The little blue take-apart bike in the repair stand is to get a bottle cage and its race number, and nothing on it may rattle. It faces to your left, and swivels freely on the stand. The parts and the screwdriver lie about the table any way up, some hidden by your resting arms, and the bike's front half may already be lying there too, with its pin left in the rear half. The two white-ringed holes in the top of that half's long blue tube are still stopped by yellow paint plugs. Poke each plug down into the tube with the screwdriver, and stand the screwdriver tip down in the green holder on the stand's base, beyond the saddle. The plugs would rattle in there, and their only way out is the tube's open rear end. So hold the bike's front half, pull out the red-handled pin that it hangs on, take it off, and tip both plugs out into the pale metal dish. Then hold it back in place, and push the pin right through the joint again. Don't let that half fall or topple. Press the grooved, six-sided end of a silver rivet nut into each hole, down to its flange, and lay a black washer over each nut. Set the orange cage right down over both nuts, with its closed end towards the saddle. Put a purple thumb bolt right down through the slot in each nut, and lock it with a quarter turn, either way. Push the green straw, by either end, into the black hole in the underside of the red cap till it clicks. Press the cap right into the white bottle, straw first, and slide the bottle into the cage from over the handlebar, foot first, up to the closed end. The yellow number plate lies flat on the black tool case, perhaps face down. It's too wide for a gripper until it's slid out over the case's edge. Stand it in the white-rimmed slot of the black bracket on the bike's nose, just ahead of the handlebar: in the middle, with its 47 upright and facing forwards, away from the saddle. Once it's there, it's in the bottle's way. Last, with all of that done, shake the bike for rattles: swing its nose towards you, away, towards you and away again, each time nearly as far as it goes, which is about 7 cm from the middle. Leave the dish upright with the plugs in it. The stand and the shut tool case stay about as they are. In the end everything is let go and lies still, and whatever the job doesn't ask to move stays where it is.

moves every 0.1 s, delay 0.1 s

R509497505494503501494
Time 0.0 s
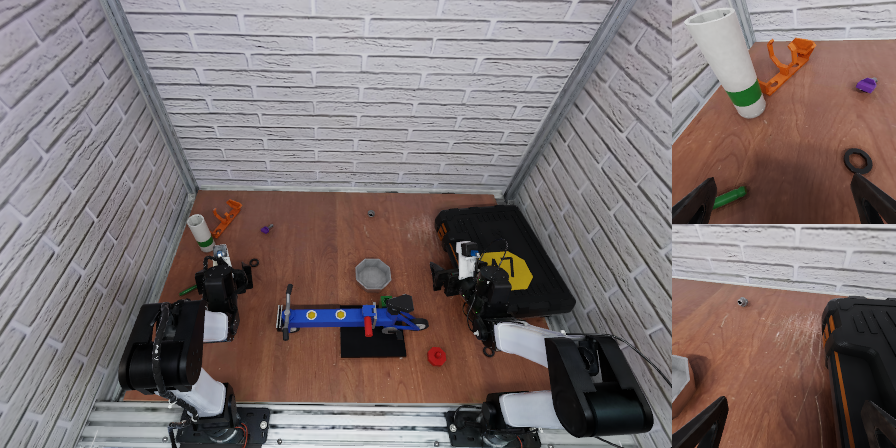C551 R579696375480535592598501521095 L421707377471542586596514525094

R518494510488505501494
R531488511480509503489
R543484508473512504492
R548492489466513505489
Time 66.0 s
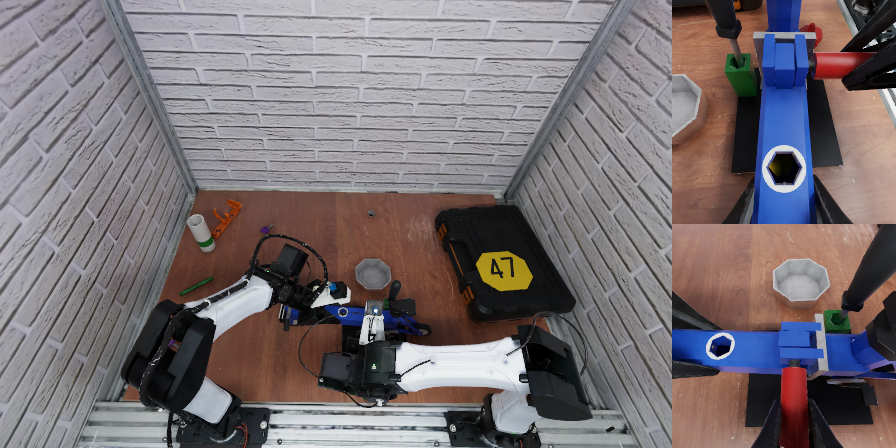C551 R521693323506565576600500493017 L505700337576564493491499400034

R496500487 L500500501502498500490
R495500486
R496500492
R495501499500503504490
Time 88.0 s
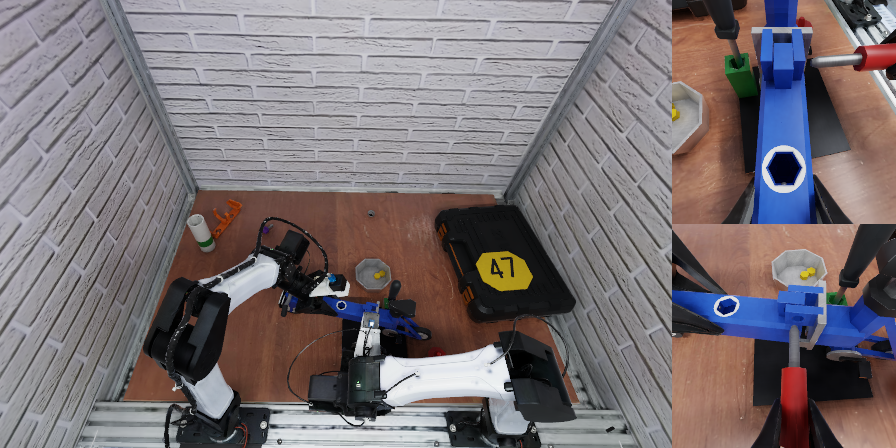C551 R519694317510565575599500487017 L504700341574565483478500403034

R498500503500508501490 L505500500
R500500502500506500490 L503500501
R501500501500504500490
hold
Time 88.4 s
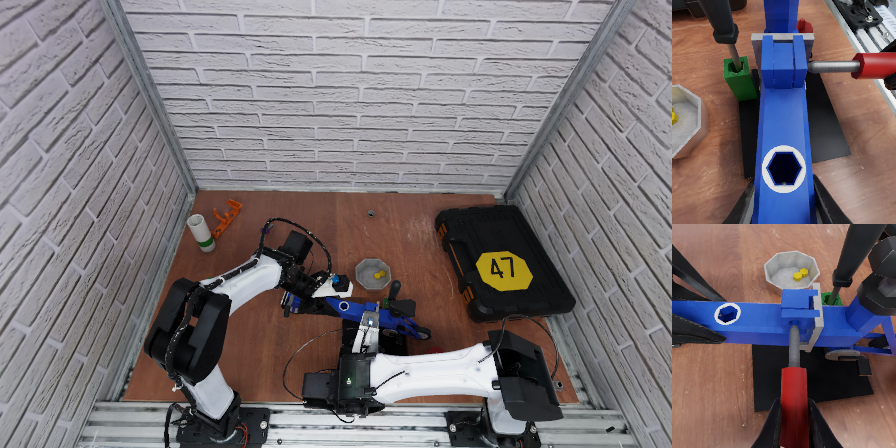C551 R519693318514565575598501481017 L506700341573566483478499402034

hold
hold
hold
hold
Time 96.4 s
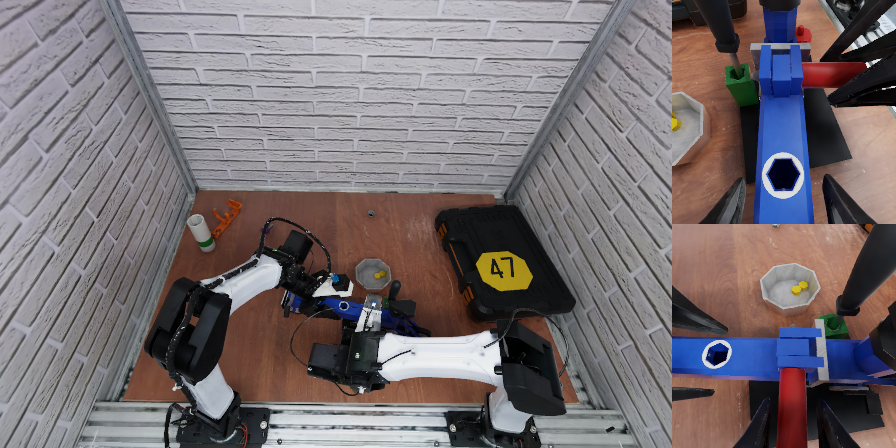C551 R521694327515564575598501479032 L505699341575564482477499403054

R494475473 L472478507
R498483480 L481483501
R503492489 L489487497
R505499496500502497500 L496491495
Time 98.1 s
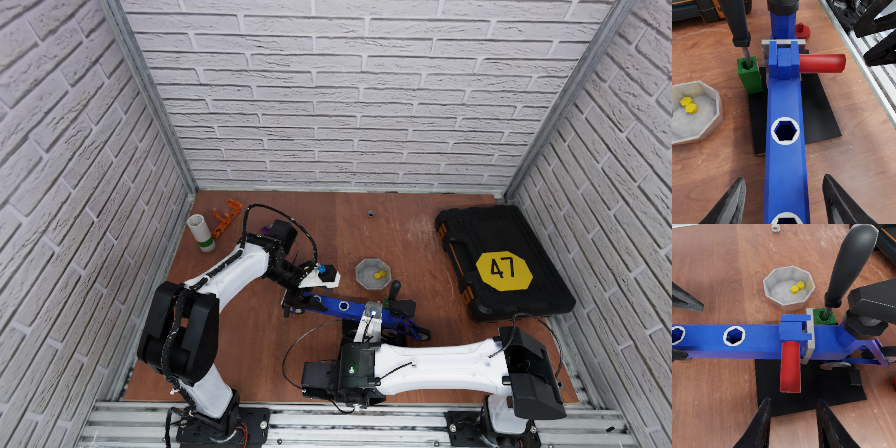C551 R519687320515564575598502479032 L498691345574566486477504403054

R497485522500501500500 L506474555518495499500
R493474540500503500500 L502480566519493501500
R493468554500504499500 L497488573518491503500
R493476564500503499500 L487505573514490508496
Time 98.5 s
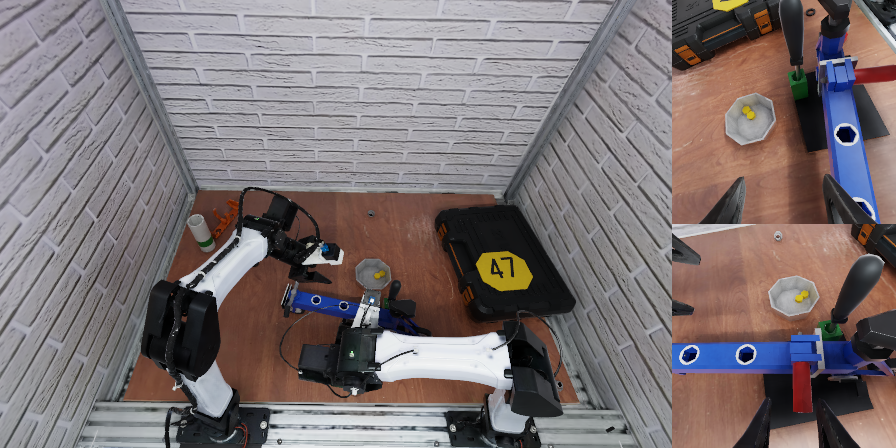C551 R517682327515565575597505476032 L500681360575566501480523405054

R495486567500501498500 L480516572511489512500
R494502568501500499500 L471532564506489516500
R490511569501499501500 L465544555502489519500
R488518569502498504500 L457555540496490522500
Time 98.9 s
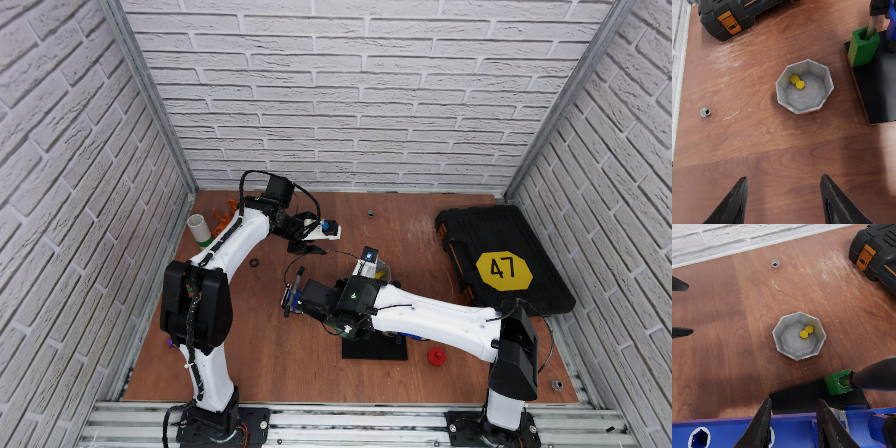C551 R517678349521564574595504469032 L495683382567573516487533406050

R488520570503498506500 L452560530492490524500
R489520571504498507500 L446561515488491526500
R490521572504498508500 L441560505485492527500
R492521572504498508500 L436553495483492528500
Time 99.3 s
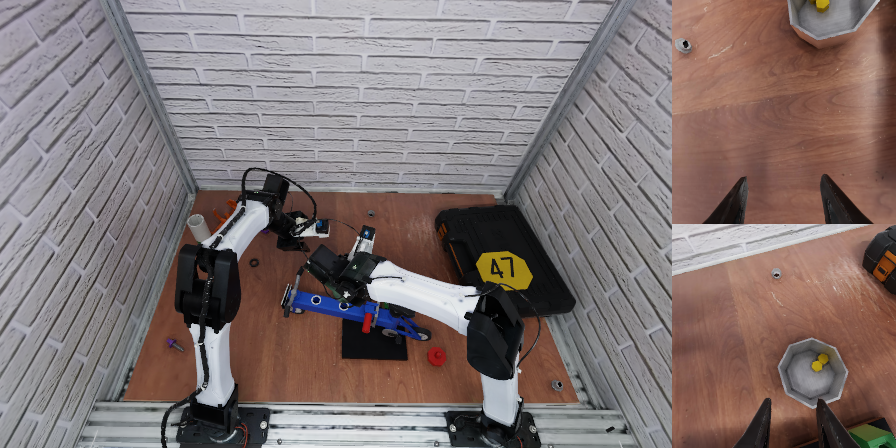C551 R519688371523564573594504466032 L479701391544588516490522403050

R494519573505498509500 L431548489482492528500
R497517574505498509500 L426537487483491527500
R500516574505498509500 L423528487485490527500
R503516574505497508500 L421517492488488525500
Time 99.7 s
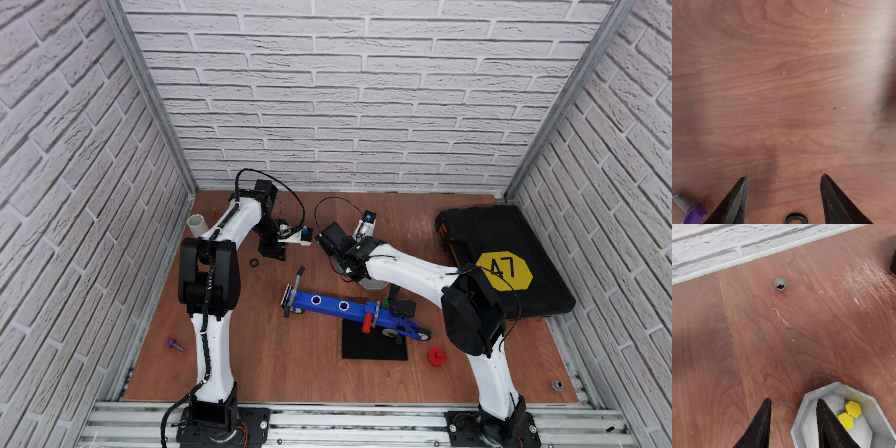C551 R521697390523564573593508464032 L461710390522597507495508400050

R506516572505497508500 L421510496491487523500
R509518571506496508500 L445509496493491516500
R510520569508496509500 L469511494493495510500
R512524567510495509500 L489513492493499506500
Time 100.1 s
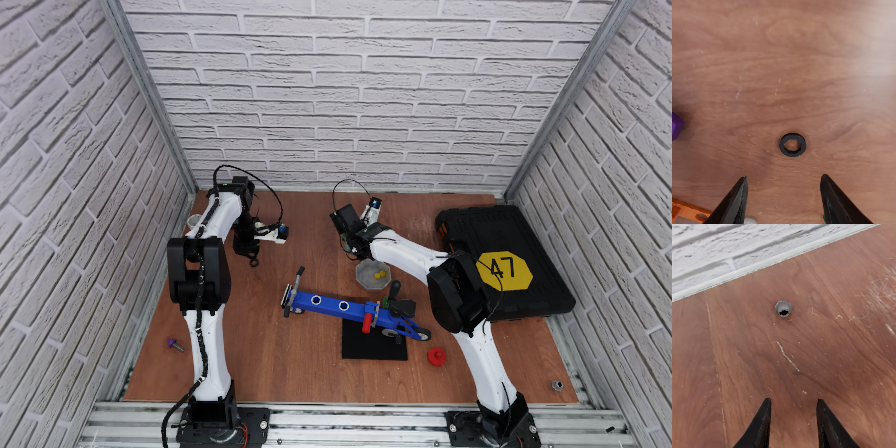C551 R526706410521565573592512463032 L440710391502600505506504400050

R513527566513495510500 L498514494494500503500
R505514548512495508500 L499514495495500502500
R497498532511495507500 L499513496496500501500
R490483521510495506500 L500511497496500501500
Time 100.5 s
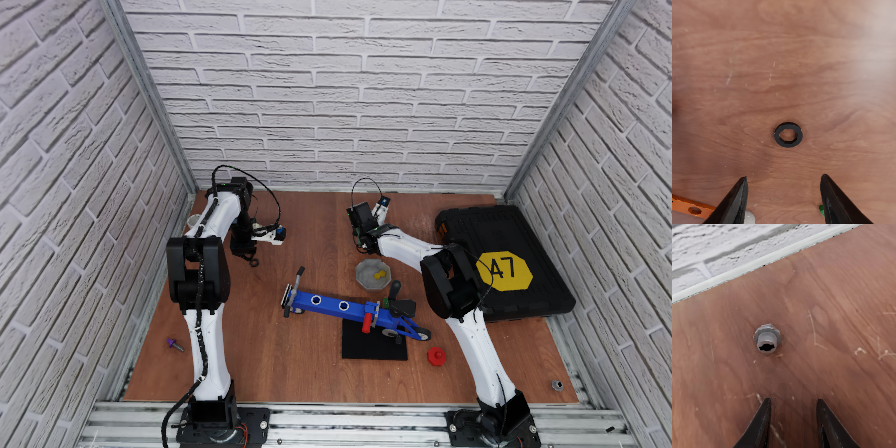C551 R534719424519563575591516463032 L438711390499600502507502400050

R488478516509496506500 L500507497
R490480513508497505500 L500503498
R491482512507497505500
R493485510506498504500
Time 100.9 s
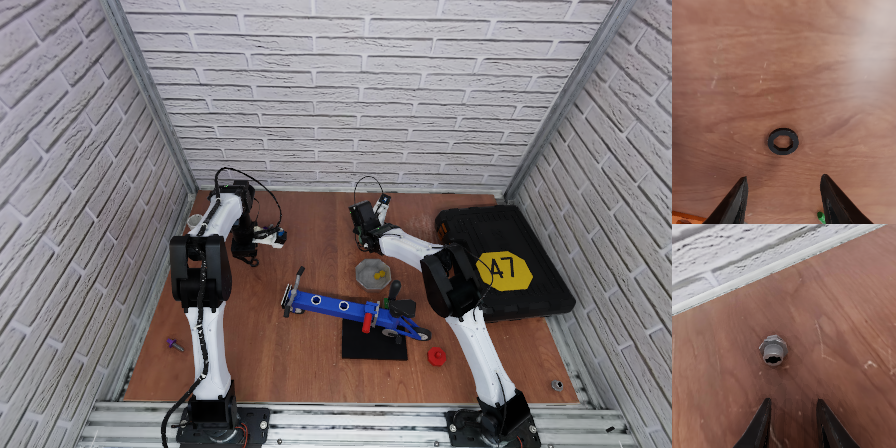C551 R533717427515561578592520466032 L438713389498600499506499400050

R495488508505498503500
R498491505503499502500
R500494503
R501497501
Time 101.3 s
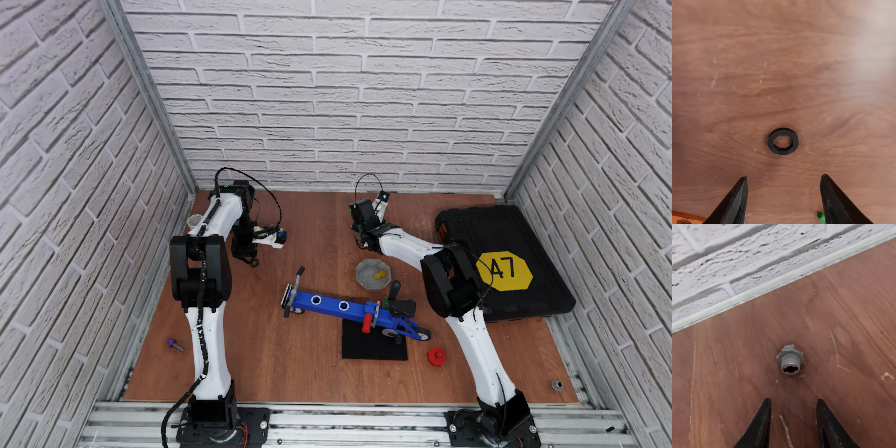C551 R531715429512558581592524469032 L438713389498600499506499400050

R501497500
R500497500
R500497500
R501497500
R501498499
hold
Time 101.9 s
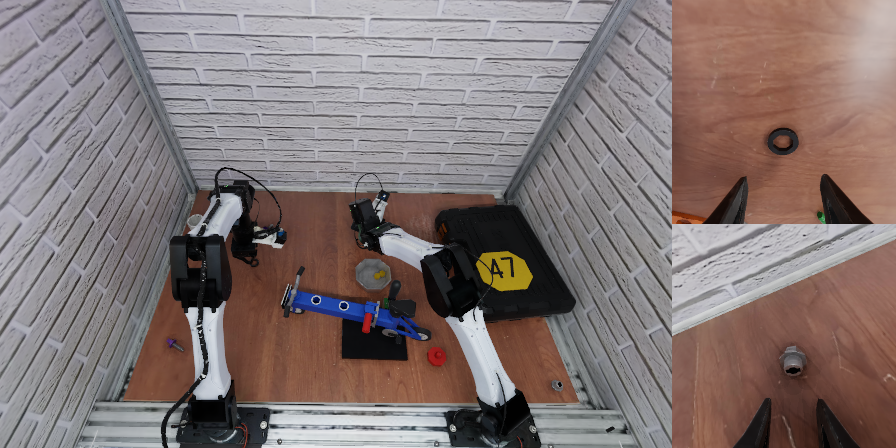C551 R531715429512558581592524469032 L438713389498600499506499400050

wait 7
R502503506500501500500
R503507511500502499500
R502509514
R504517515
R508533511497502497500
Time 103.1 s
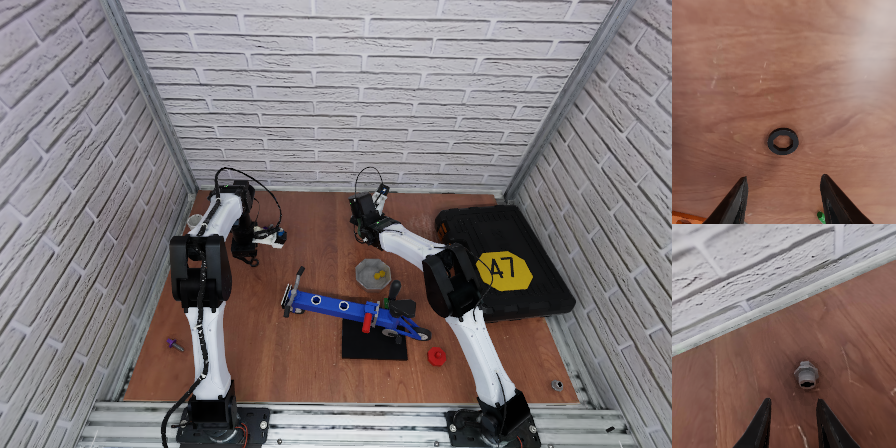C551 R529707433510553584591529470032 L438713389498600499506499400050

R510543508495502496500
R509541505494502496500
R507535506495501496500
R506529507496501497500
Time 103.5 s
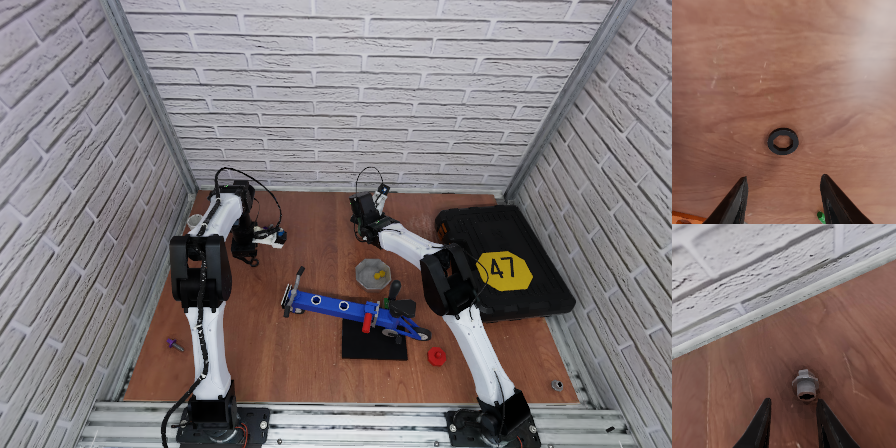C551 R530712435512555583591527469032 L438713389498600499506499400050

R506529509497501497500
R507532507496501497500
R507534504496501497500
R507533501495500496500
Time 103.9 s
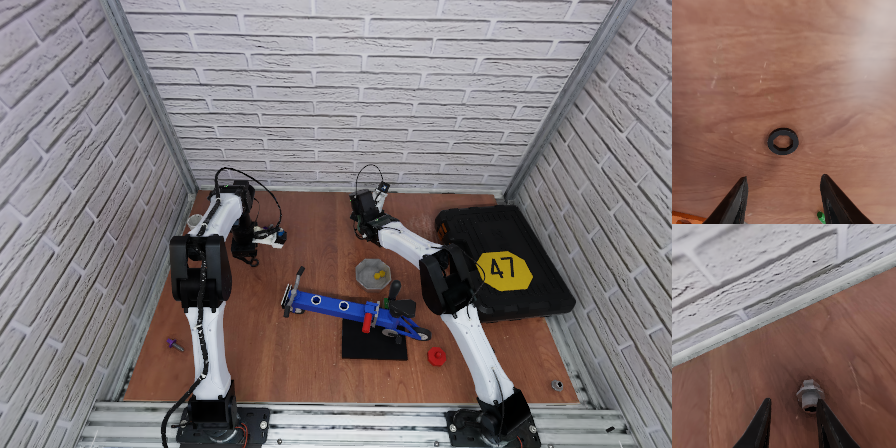C551 R530711437512554583591528468032 L438713389498600499506499400050

R506531500495500497500
R505531500496500497500
R505531500496500497500
R505527500496500497500
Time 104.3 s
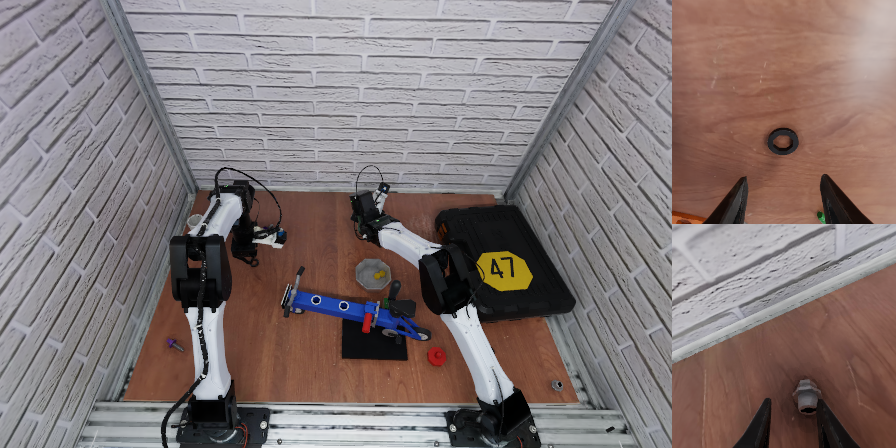C551 R531715437513555582591526468032 L438713389498600499506499400050

R503518500498500498500
R501504501
R499495502
R498495501
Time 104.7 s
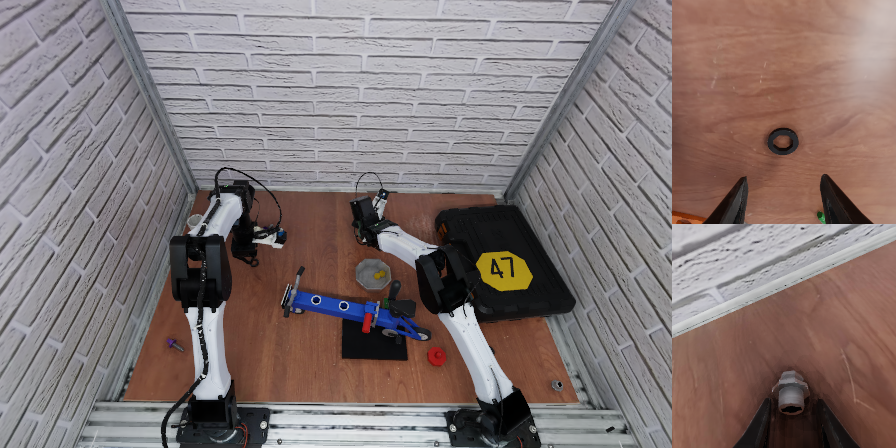C551 R532720437514558580591523467032 L438713389498600499506499400050

R498496501
R499496501
R499496501
R499497501
R499497500
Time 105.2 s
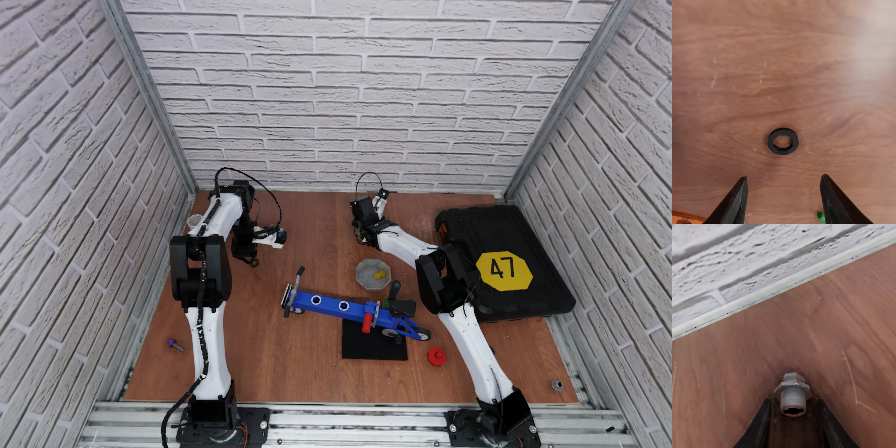C551 R532720437514557581591524467032 L438713389498600499506499400050

R499497500
R499498500
R499498500
R499498500
R499498500
R500498500
R500498500
R499498500
hold
R500498500500500500468
R500498500500500500468
R500498500500500500485
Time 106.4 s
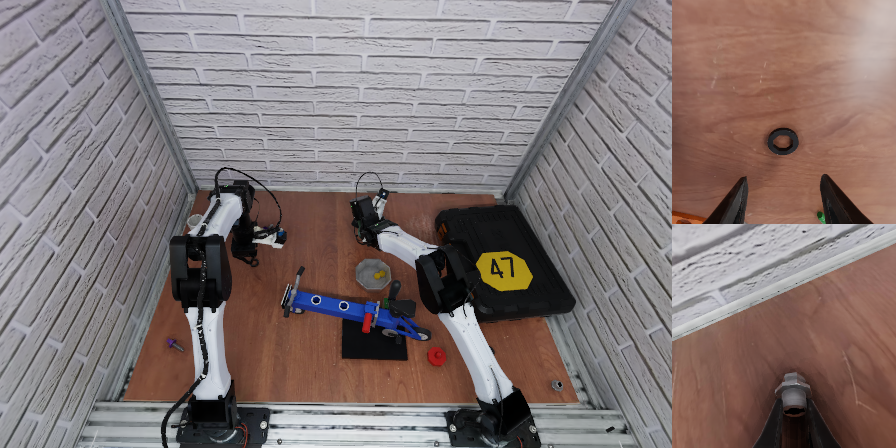C551 R532720437514557581591524467016 L438713389498600499506499400050

R500498500500500500485
R500498500500500500485
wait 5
R500491499
R500483499
R506477487492497499490
R513472475484493498490
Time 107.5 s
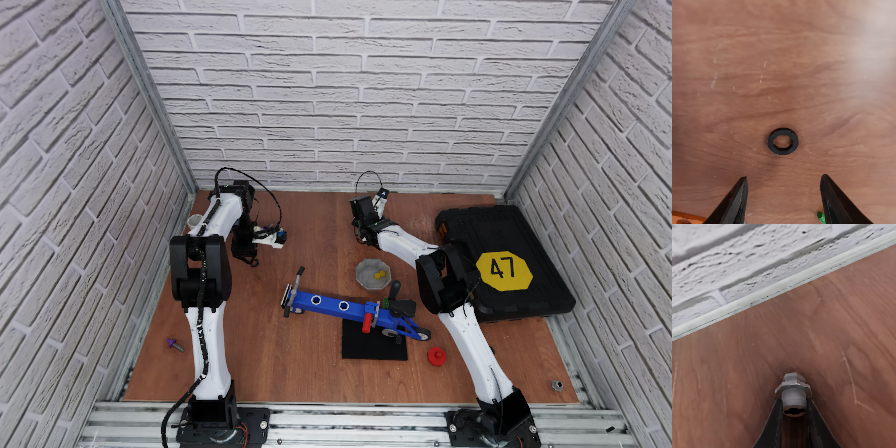C551 R532719436514559580592522467016 L438713389498600499506499400050

R521474457475489497490
R530483444469486496490
R536501432464484494490
R537516424460482494490
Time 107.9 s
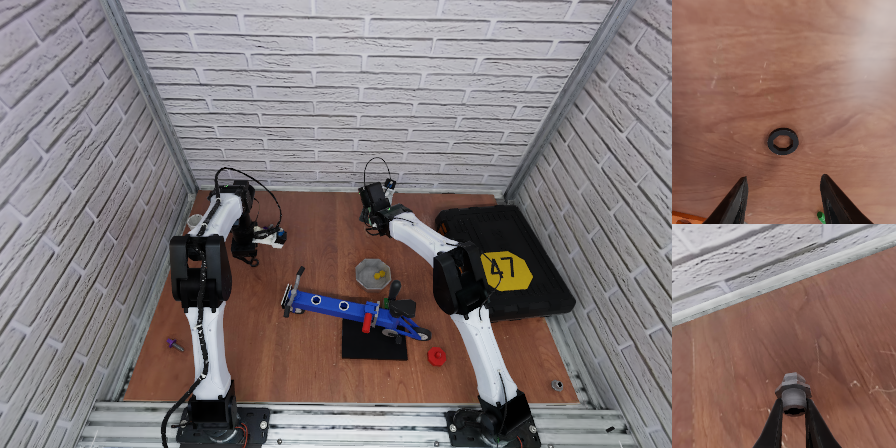C551 R539706425507574567595515473016 L438713389498600499506499400050

R535524419459482494490
R533522416460482495490
R532516415462482496490
R532510415464482497490
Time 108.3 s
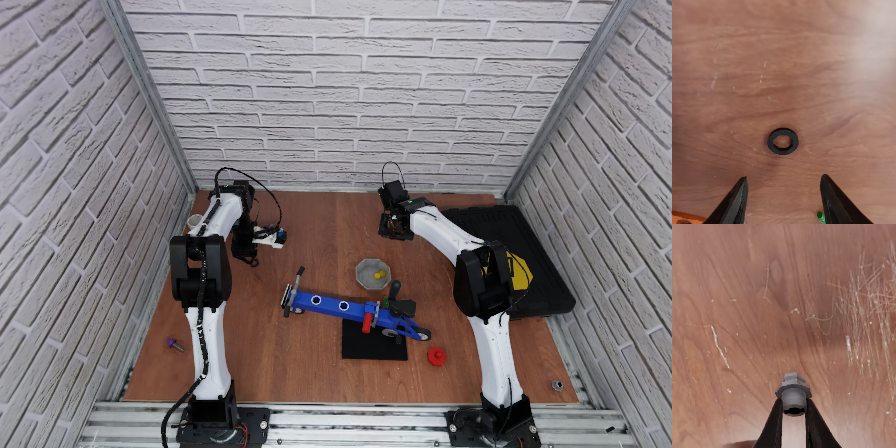C551 R549710404503593538599502485016 L438713389498600499506499400050

R533507415466483498490
R534506415467484498490
R533506414467484498490
R532504415468485499490
